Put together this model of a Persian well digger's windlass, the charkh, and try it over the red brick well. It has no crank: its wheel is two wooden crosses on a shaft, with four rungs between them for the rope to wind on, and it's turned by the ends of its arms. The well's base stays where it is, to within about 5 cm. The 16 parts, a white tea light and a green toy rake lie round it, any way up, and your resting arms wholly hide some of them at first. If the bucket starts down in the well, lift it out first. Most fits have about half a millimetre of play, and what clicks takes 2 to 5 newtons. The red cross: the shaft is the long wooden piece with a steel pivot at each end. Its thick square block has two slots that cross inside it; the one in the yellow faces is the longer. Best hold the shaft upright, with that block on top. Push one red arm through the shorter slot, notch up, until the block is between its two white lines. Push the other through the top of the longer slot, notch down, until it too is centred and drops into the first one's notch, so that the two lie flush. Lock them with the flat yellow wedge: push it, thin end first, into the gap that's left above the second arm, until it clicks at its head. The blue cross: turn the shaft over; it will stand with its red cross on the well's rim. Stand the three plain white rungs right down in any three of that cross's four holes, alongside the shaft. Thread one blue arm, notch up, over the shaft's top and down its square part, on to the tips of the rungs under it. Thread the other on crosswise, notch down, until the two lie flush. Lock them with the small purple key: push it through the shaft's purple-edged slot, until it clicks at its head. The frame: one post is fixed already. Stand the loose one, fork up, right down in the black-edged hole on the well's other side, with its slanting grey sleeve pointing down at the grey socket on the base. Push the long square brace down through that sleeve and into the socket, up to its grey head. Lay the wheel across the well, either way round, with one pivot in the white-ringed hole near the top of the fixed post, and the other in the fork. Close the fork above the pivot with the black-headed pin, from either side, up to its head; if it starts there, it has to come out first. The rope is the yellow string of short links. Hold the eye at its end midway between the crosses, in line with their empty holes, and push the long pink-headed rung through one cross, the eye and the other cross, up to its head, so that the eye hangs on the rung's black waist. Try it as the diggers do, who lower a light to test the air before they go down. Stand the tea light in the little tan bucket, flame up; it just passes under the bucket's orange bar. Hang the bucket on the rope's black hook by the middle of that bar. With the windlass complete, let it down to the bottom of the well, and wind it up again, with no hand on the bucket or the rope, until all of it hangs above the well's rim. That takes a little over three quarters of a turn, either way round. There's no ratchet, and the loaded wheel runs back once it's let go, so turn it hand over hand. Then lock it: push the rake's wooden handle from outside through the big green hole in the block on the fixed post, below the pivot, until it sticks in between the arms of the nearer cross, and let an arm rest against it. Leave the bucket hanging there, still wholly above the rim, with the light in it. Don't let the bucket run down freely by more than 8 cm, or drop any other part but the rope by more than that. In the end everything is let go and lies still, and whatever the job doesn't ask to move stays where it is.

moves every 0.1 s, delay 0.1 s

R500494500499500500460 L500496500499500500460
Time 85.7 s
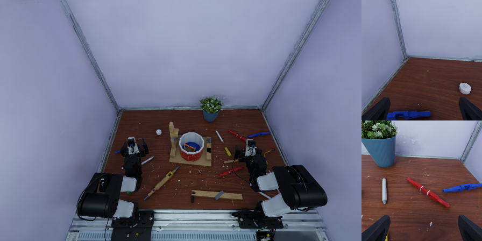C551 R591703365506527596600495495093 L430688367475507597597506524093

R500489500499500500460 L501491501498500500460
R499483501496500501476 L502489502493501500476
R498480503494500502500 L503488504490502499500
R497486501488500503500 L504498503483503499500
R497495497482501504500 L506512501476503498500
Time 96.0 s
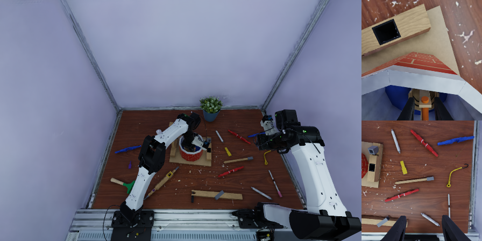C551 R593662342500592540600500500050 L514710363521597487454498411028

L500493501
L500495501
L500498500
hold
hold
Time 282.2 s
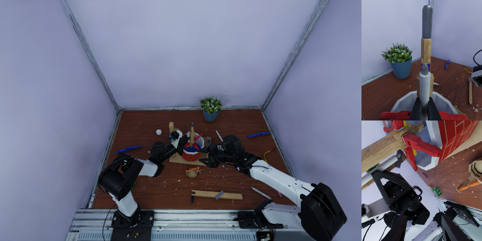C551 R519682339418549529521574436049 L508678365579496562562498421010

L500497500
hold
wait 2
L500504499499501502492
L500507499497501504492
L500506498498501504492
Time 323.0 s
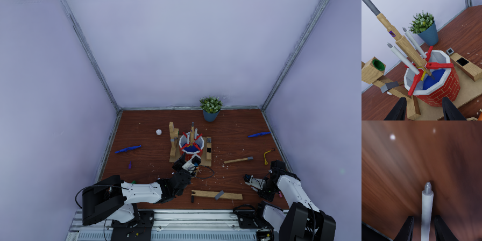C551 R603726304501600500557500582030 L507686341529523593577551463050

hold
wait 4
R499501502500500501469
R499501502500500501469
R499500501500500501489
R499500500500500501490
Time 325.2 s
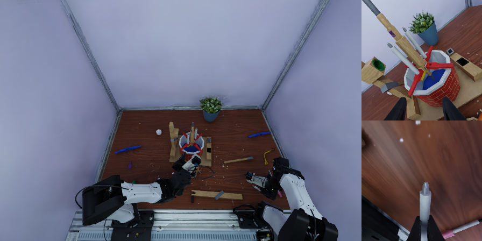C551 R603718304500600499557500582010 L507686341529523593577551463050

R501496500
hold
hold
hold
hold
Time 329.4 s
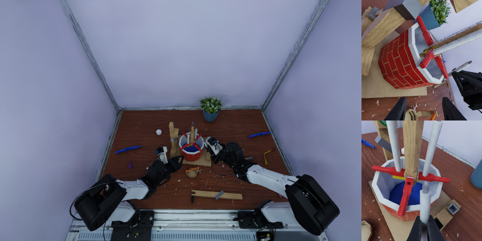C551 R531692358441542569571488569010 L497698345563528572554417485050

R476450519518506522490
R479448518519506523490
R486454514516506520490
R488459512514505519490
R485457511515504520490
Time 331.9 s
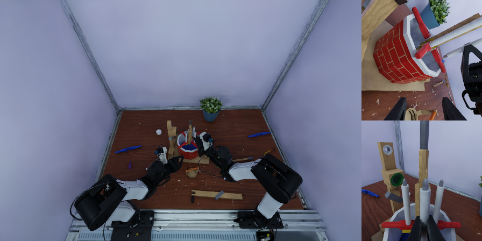C551 R516679366438500578578499562010 L497698344564527572554417484050

R502496499
hold
hold
hold
hold
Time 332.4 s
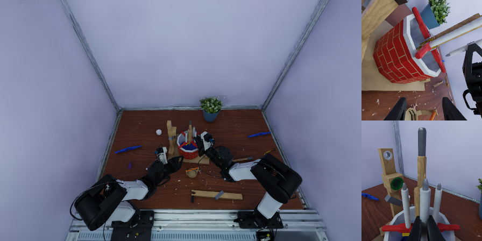C551 R516677366438497579579500562010 L497698344564527572554417484050

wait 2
R500499502502503500490
R499499503503505501490
R497500503504505501490
R494503503503504500490
R496505503503503499490
R497504503502502499490
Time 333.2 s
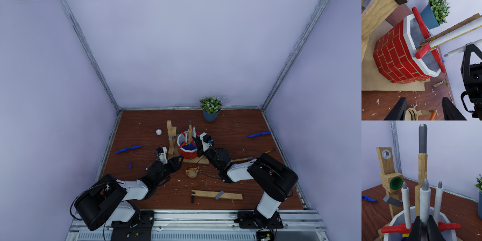C551 R515678366441496581581500559010 L497698344564527572554417484050

R498504504
R498502504
R498501503
R498500502
R498499502
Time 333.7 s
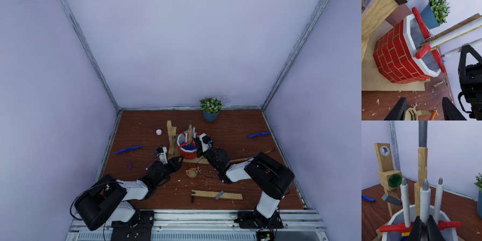C551 R515680366442496581582500558010 L497698344564527572554417484050

R498500502
R498500502
R498500502
R498499502
R498498502
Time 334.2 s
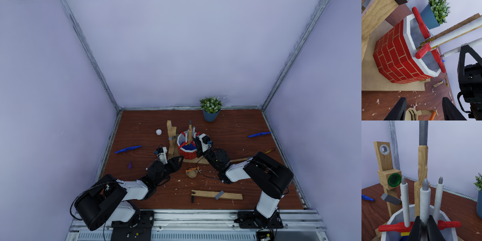C551 R515680366442496582582499558010 L497698344564527572554417484050

R499497501
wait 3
R499502500
R499504500499499500490
R499506500
R499506500498499499490
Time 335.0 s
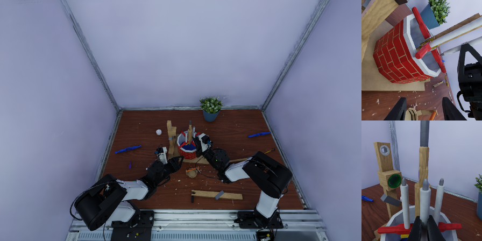C551 R515680367442495582582498558010 L497698344564527572554417484050

R499505500
R499504500
R499504500
R499505499
R499505500
R499505500
R499505500
R500504500
R500504500
R500504500
R500504500
R500504499
R500504499
R500500499498499499490
R499495499497498499490
R499497498497498499490
R499498497498498499490
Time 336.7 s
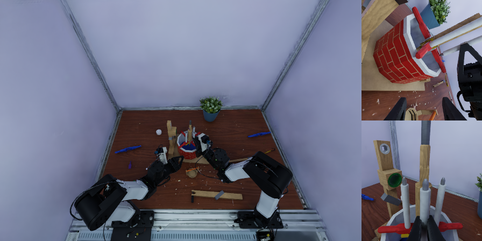C551 R514680367441497581581498558010 L497698344564528572554417485050

R499499498
R500500498
R500502498
R500503498
R500503498
R500503498
R500503498
R501503499
R501503499
R501503499
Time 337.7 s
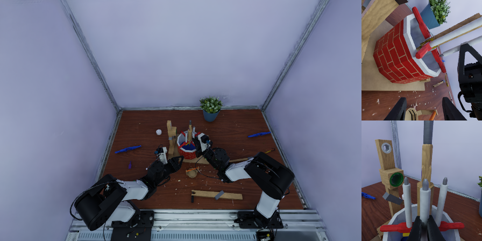C551 R514681367441498580580499559010 L497698344564528572554417485050

R501503498
R501503499
R501503499
R500503500
R500503500
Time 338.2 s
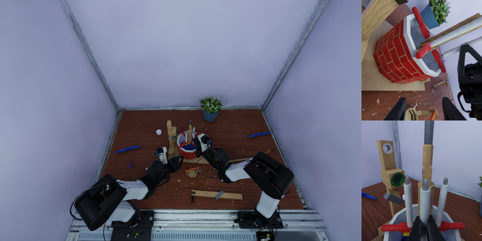C551 R514681366440497580580499560010 L497698344564528572554417485050

R500503500
R501503500
R501506501496500497490
R500509501493499495490
R500504501493499495490
R501499502493499495490
R502500502494500496490
R503501502496500497490
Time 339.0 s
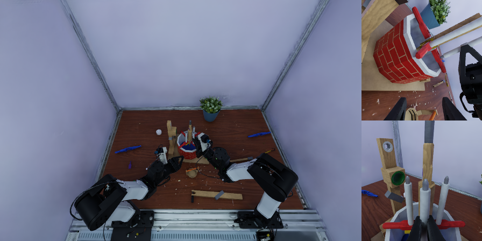C551 R514681366439501579579499561010 L497698344564528572554417485050

R502502502498501498490
R502503502
R502504502
R502506502498501498490
R502506502498501498490
R502506502498501498490
R502506502498501498490
R502506502498501498490
R502505502
R502505502
R502506502498501498490
R502505502
R501505501
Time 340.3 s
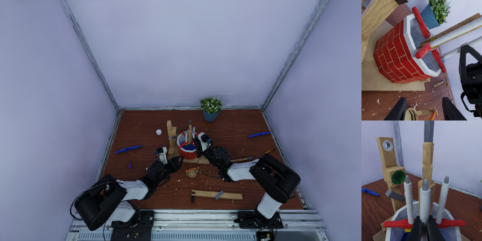C551 R514681366438503579579500562010 L497698344564528572554417485050

R501504501
R501504501
R501504501
R501503501
R501503501
R501503501
R501503501
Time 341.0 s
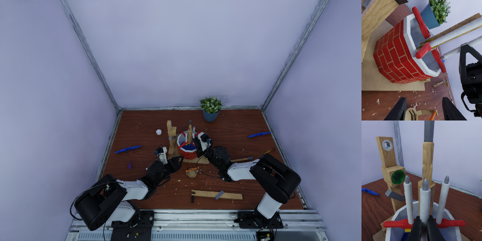C551 R514681366438503579579500562010 L497698344564528572554417485050

R501503500
R501503500
R501503500
R501502503501500501490
R501501505503500503490
R501500504503500503490
R501499503502500502490
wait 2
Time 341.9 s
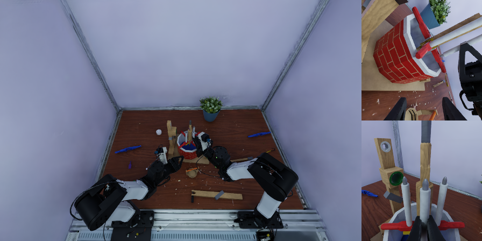C551 R514681367439501579579500561010 L497698344564528572554417485050

hold
hold
R500495501504499503490
R499491501507499505490
R499494501507499505490
R499497500506498504490
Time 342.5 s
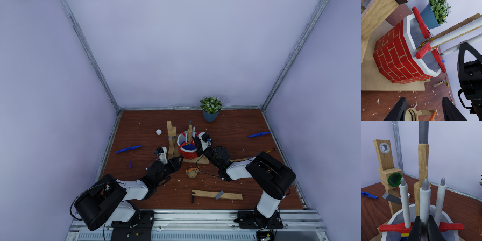C551 R514681368439498579579500561010 L497698344564528572554417485050

R498500499505498503490
R498499498503498502490
R498498497
R499496497
R498490497504499502490
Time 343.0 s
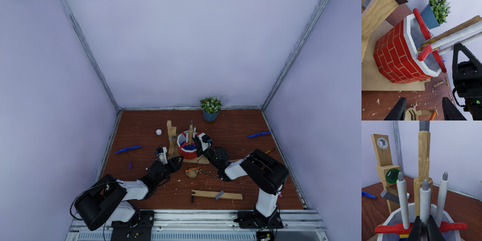C551 R514683369438497579579500562010 L497698344564528572554417485050

R498490497504499502490
R498490497504499502490
R498490497504499502490
R498490497504499502490
R499490497503499502490
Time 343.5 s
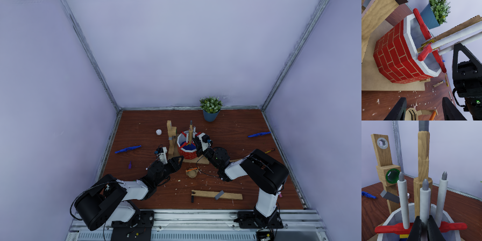C551 R514683369438497579579500562010 L497698344564528572554417485050

R499490497503499502490
R498490497503499502490
R498491498503499502490
R499491499503499502490
R500491499503499502490
R499491499502499502490
R499491499502499502490
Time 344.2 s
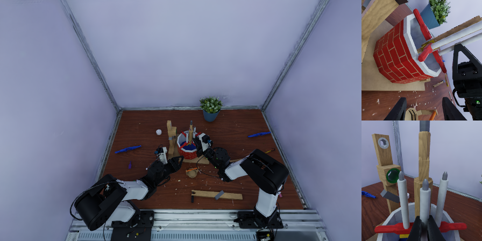C551 R515683368438496579579499562010 L497698344564528572554417485050

R499491500502500502490
R499491500502500502490
R499492500502500502490
R500492500502500502490
R500492500502500502490
R500493500
R500494500
R500495500
R500495500
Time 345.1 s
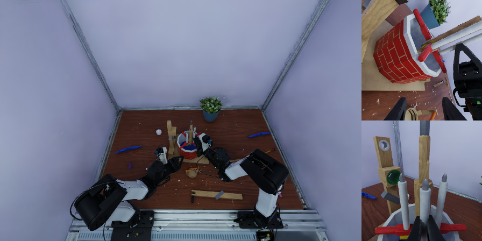C551 R515682368438495579579499562010 L497698344564528572554417485050

R500495500
R500496501
hold
hold
hold
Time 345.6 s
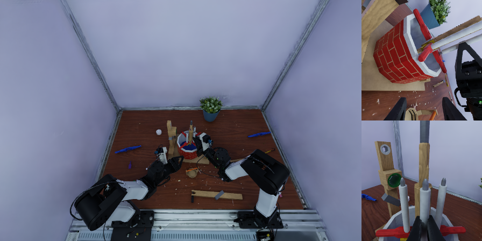C551 R515681368438494578579499562010 L497698344564528572554417485050

R499500499501497501490
R499500497502495502490
R500503497501494501490
R502509499500495500490
R502515499498496499490
R501517499497497499490
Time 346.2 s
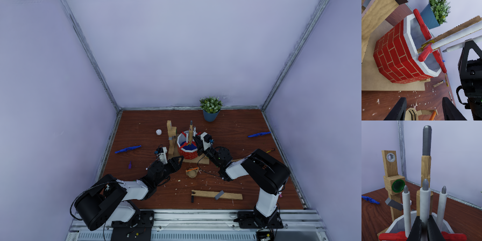C551 R515678368435489575576499565010 L497698344564528572554417485050

R500517498496498498490
R501517499496499498490
R502517500496500498490
R502517500496500498490
R502515500496500498490
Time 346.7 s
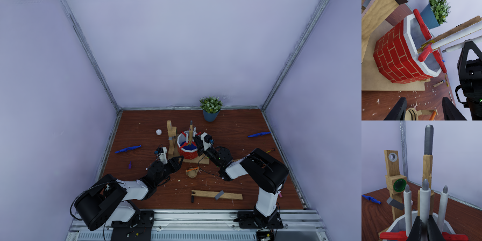C551 R514679367434489574575499567010 L497698344564528572554417485050

R501510500497500499490
R500505500
R500504500
R500503500
R500502500
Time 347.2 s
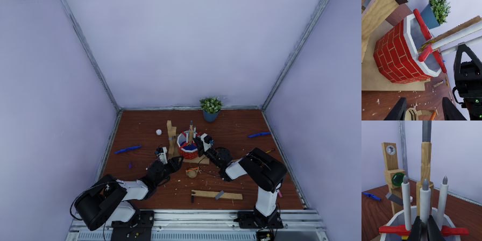C551 R515682367434491574575500567010 L497698344564528572554417485050

R500502499
R500503499
R500502500
R500502500
R499502500
R499502500
R500502500
R500502500
R500503501
R499504502
R499507502
R498509503
R498508503
R499502502
R499502502
R499503502
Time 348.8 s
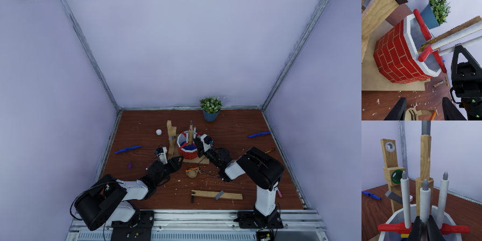C551 R515683368434491574575500567010 L497698344564528572554417485050

R499502502
R499502502
R499503502
R499502502
R499502502
R499503502
R499502502
R500502501
R500502500
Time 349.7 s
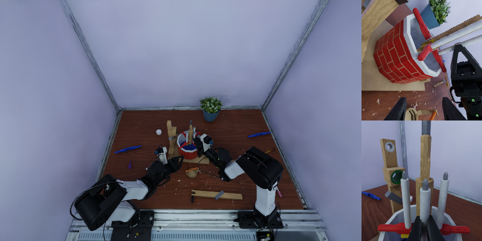C551 R514683368434490574574500567010 L497698344564528572554417485050

R500502500
R500502500
R500502500
R500502500
R500502500
R500502500
R500502500
R500502500499500499522
R500502500499500499522
R500501500499500499517
R501490499504500502500
R501485499505500504500
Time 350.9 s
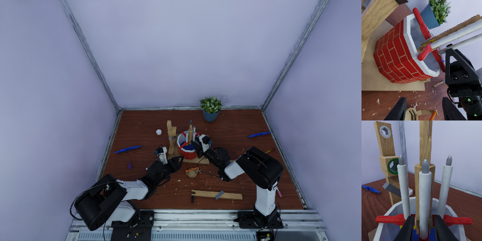C551 R514688368433498574574500567030 L497698344564528572554417485050

R501484499506500504500
R504483495506500505500
R507484491506500505500
R507488492505500504500
R508490492504500503500
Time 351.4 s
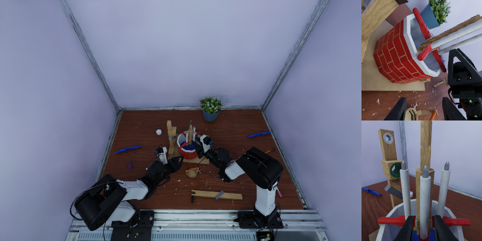C551 R515686367433494574574500567030 L497698344564528572554417485050

R507488492504500503500
R508491491503500502500
R508490492503500502500
R508488492503500502500
R508489493503500502500
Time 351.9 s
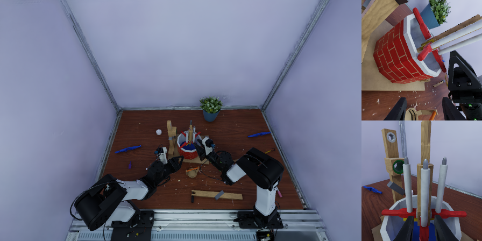C551 R518687364433494574575500567030 L497698344564528572554417485050

R506489494503500502500
R504489496503500502500
R503489497503500502500
R502488498503500503500
R502489498503500502500
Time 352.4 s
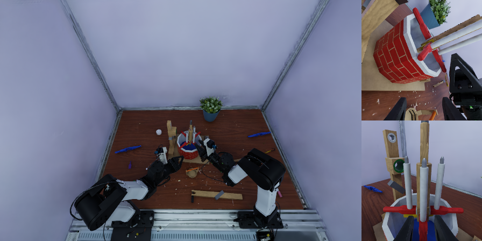C551 R519687363434494575575500566030 L497698344564528572554417485050

R502489498503500502500
R502490498503500502500
R501492499
R501494499
R501495499
R500495499
R500496500
R500495500
R500495500
R500495500
R500496500
R500496500
R500495500
R500495500
R508504495498501500500
R516512490494503499500
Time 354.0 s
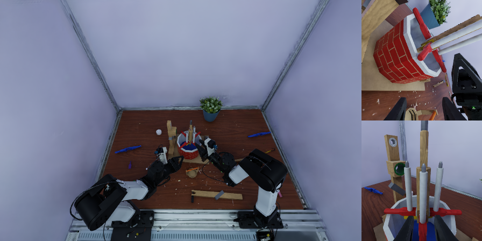C551 R520686363434493575575500566030 L497698344564528572554417485050

R520510491491506499500
R519504496490509501500
R515497503491510502500
R513504507488510501500
R514518511482512498500
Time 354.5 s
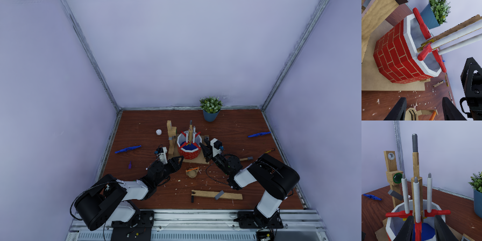C551 R526678360439487578578504562030 L497698344564528572554417485050

R515528515477514497500
R517532519475515496500
R518534521474516496500
R520537521473517496500
R522538521473518496500
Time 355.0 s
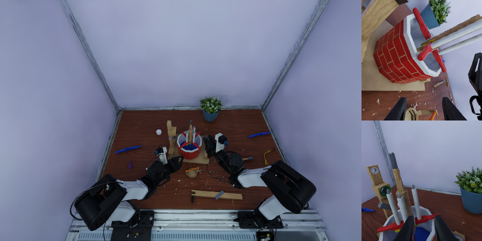C551 R531673363451491587585516550030 L497698344564528572554417485050

R525540521472519496500
R527540520472519495500
R529540518472520495500
R530541516472520495500
R532543514472520495500
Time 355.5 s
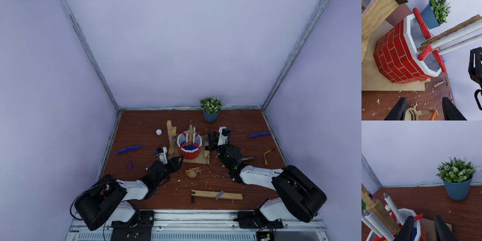C551 R539674371469505595592528529030 L497698344564528572554417485050

R534544512472521495500
R537544510472521495500
R538543508472522495500
R540542507472523495500
R541543505472523495500
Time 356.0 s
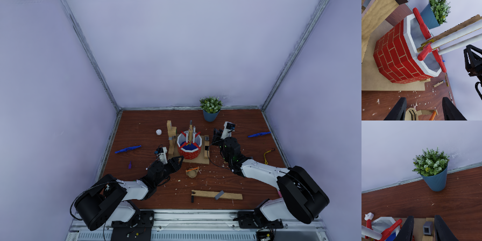C551 R550678378490522597594535502030 L497698344564528572554417485050

R543546504471524495500
R545551502470524494500
R547553500469525494500
R549552497469526494500
R550550496469526494500
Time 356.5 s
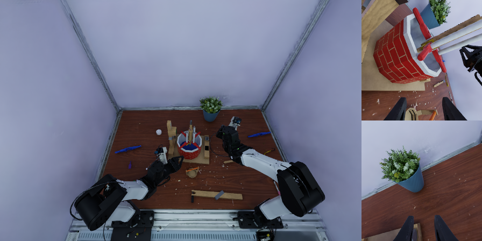C551 R563682385514539591588537471030 L497698344564528572554417485050

R550549493469527494500
R551549490469527495500
R551548487470527495500
R552547484470528494500
R551545483471528494500
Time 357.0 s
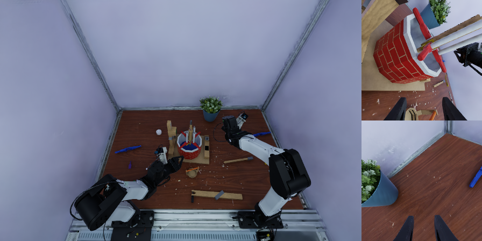C551 R578690392536556574573532440030 L497698344564528572554417485050

R551544481471528494500
R552543479472528494500
R552543477472529494500
R550542475473528494500
R538535471476521493500
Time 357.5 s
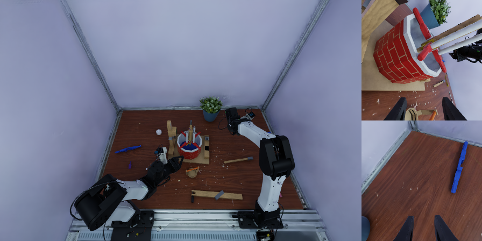C551 R594699399554568550548524416030 L497698344564528572554417485050

R534532467477518493500
R529528468478515492500
R527526472480514493500
R527525471480513492500
R522521469480510493500
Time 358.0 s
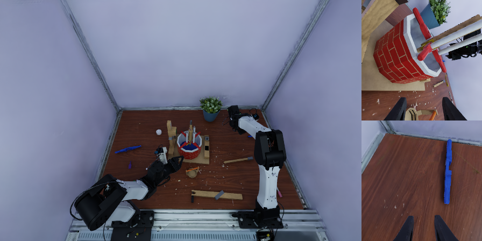C551 R604707400561571534531519407030 L497698344564528572554417485050

R517518470481508493500
R515517470481506493500
R514518470481505493500
R515520470481504493500
R515519470481504493500
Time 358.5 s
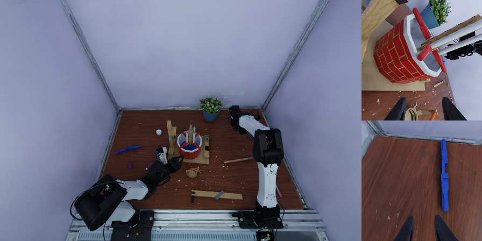C551 R607710401563572529524517405030 L497698344564528572554417485050

R515519471482504493500
R513517472482504493500
R511514472483503493500
R509511473483503493500
R509510472483502493500
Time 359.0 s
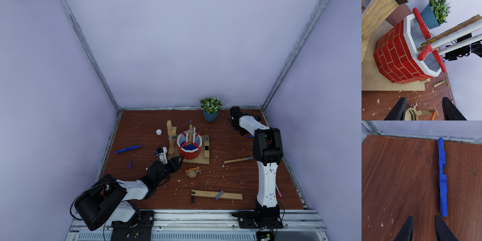C551 R609713400564572527522516404030 L497698344564528572554417485050

R508510472483502493500
R508511471483502493500
R507510471483502494500
R505508473485501496500
R503504477487501497500
